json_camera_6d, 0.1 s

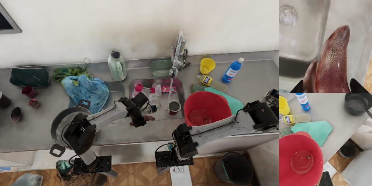R 482 85 684, 43 -5 90, 76 56 -34, 0. L 10 156 950, 30 41 86, 28 82 -49, 67. Camera 988, -2 -51 -86
{"right": {"position": [0.482, 0.085, 0.684], "rotation": [0.482, -0.830, -0.279, 0.760, 0.555, -0.337], "gripper": 0.000}, "left": {"position": [0.010, 0.156, 0.950], "rotation": [0.913, -0.389, -0.126, 0.283, 0.823, -0.493], "gripper": 0.067}}

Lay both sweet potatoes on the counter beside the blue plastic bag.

{"right": {"position": [0.482, 0.085, 0.684], "rotation": [0.481, -0.831, -0.278, 0.761, 0.554, -0.338], "gripper": 0.000}, "left": {"position": [0.004, 0.153, 0.938], "rotation": [0.919, -0.373, -0.126, 0.264, 0.822, -0.504], "gripper": 0.061}}
